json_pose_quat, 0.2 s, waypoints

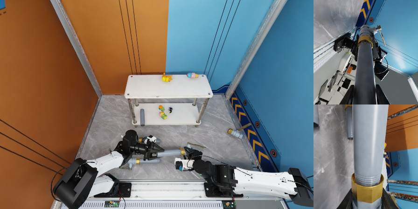R 166 -101 141, 79 44 -42, 51 -10 86, 41. L 146 34 176, -16 -98 -12, 42 -17 89, 33. Camera -124 53 893, 65 1 -76, 0 -100 -1
{"right": {"position": [0.166, -0.101, 0.141], "rotation": [0.192, 0.543, 0.643, 0.505], "gripper": 0.041}, "left": {"position": [0.146, 0.034, 0.176], "rotation": [0.634, 0.739, 0.108, -0.202], "gripper": 0.033}}

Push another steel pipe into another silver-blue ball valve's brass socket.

{"right": {"position": [0.162, -0.090, 0.151], "rotation": [0.175, 0.545, 0.637, 0.516], "gripper": 0.000}, "left": {"position": [0.148, 0.034, 0.174], "rotation": [0.637, 0.735, 0.109, -0.204], "gripper": 0.000}}
